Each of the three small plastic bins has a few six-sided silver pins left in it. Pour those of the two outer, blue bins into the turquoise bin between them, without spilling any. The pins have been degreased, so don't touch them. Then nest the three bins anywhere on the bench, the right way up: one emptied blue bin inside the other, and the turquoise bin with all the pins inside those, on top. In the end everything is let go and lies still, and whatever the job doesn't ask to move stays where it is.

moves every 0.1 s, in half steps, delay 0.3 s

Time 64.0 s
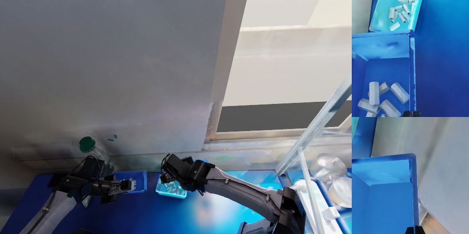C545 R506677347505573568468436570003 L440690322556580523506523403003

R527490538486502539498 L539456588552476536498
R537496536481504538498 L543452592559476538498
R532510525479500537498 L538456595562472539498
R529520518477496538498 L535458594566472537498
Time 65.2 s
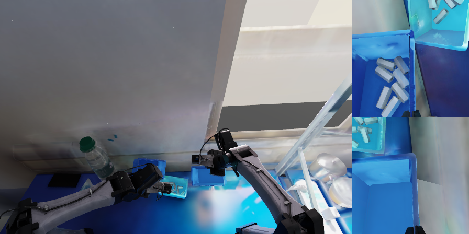C545 R528688347459587527511476596003 L463689336504578563475561425003

R512558502495492528498 L508460529552484515498
R513554495495492528498 L499460522549486518498
R517558484494492531498 L492462517549488523498
R518558486493494525498 L491462515544490521498
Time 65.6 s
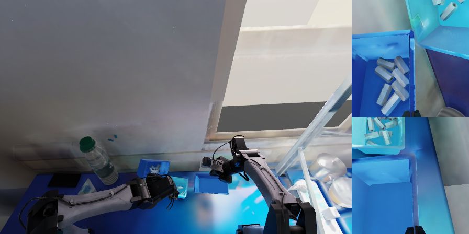C545 R532696343444581516518494598003 L466692337493569572464566434003

R520560470487496525498 L494464511544492522498
R512554451484494529498 L497460512546492522498
R509554435474496531498 L502458510550494525498
R507552425469496530498 L506458508550496526498
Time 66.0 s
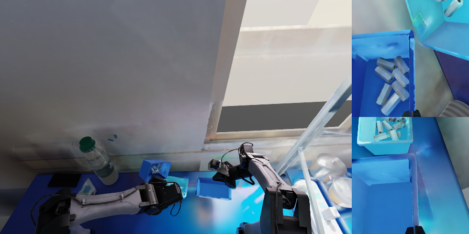C545 R535702341432572511519503598003 L467693336487561578458568440003

R501550452484492520498 L505454507553498528498
R499552477499492509498 L505450507555500527498
R498554490505492502498 L506452504553502528498
R500556496506494499498 L508456503548504527498
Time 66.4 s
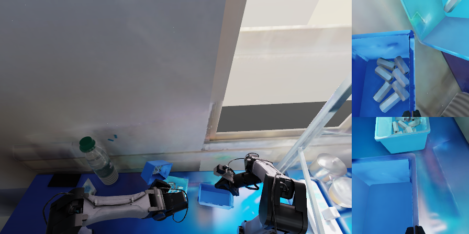C545 R538708333421562504519519596003 L470693335481552583449567447003

R504550498506494499537 L510456502549506529498
R504540498506494498537 L512454502551508528498
R504532500507496497524 L513450501553510528498
R506532498505496496500 L517448499553512528498
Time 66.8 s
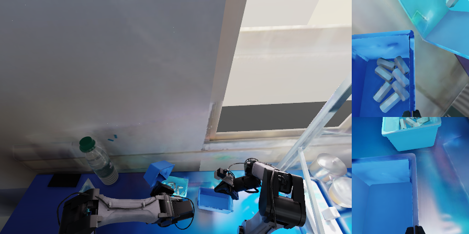C545 R537712331420559502517520596014 L471694333477541588440565454003

R512502502505496491500 L519448498551514528498
R519474503506496489500 L521450498548518527498
R521468504507496486500 L517452499544518522498
R537456506502504480500 L523460499540520522498
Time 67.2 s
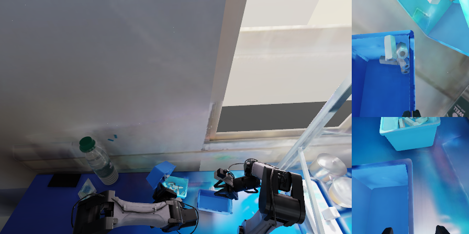C545 R537712332419559503517519597038 L473694332474529592432562461003

R550458500492510475500 L533468497536522524498
R545478494488508477500 L532474497531522522498
R556484500485510476500 L525472498527522517498
R568490502484510477500 L520466500524520511498
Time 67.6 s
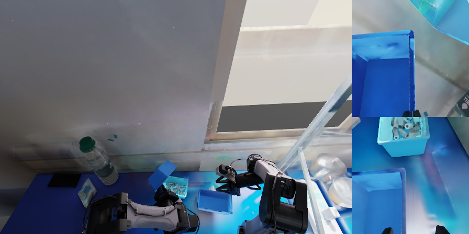C545 R539704335421561508520513597038 L474693332473519594427560467003

R565494505486508478500 L518466501522518510498
R571498509486506478500 L527464497515516500498
R575506507482504479500 L537460495509514492498
R575510507482504479500 L541460494507514486498
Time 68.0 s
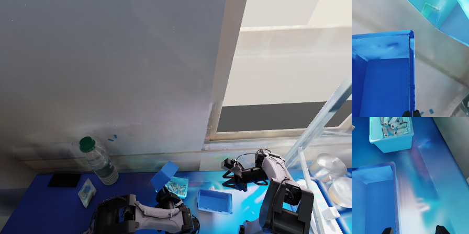C545 R548696339428567515530511595038 L475693331474515595424558470003

R583514511485504480500 L550450490502514480498
R585516510485502480500 L556442489498514475498
R573520508486498482500 L553442491500512478498
R573522508486498482500 L559438490495512474498
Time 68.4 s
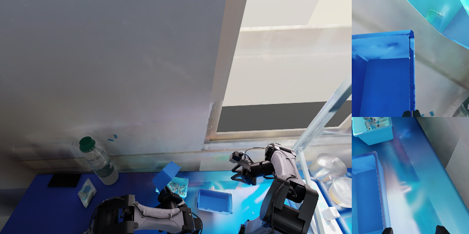C545 R558692342433572517537512592038 L479693330475520595427560468003

R572524506484496483500 L563436489490512472498
R560526503486496487500 L568434491485512465498
R542530495488494488500 L569430494483512459498
R522534484488492492500 L565450499479510461498
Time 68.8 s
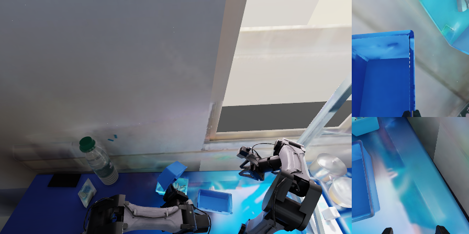C545 R567690346437575519541512590038 L486689329480531593433565464003

R517532484488490492500 L561472500474508465498
R516532487490492491500 L558490499471508469498
R517532489490492491500 L556500500470508469498
R518532490490492491500 L556502498470510469498
